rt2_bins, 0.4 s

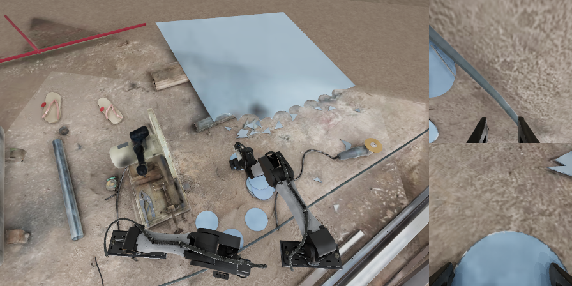R 529 -75 16, 64 32 -70, 47 -88 3, 93. L -38 0 71, 0 2 -100, -99 12 0, 31. Camera -111 44 1224, 52 1 -85, 5 -100 2

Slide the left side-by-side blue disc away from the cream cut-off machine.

0 130 117 132 149 133 174 0 128 128 128 128 128 128 168
